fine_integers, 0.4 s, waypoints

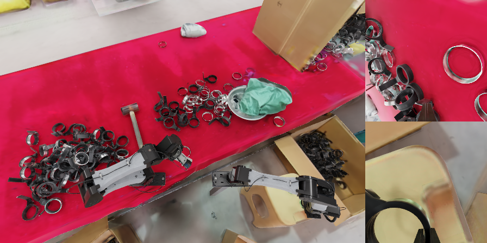R -147 -733 -195, -6 -41 -91, -100 9 3, 8. L 143 42 124, 45 -49 -75, -50 55 -66, 0. Camera -173 36 978, 48 0 -88, -1 -100 0
-14697,-73315,-19538,18853,-20454,3819,771,14301,4225,12423,-9809,25319,-9587,0

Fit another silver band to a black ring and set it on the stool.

-14634,-73151,-22523,18874,-20473,3796,0,14312,4235,12420,-9816,25315,-9585,0
